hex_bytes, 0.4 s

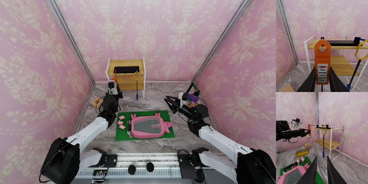R 190 506 359, -78 -12 61, 62 1 79, 25. L -156 483 455, -5 -8 100, 100 1 6, 30. Camera 797, 0 77 63, 100 0 0

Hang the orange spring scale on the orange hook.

800800800800800800BBA80C7F380380D7FD7FFC22
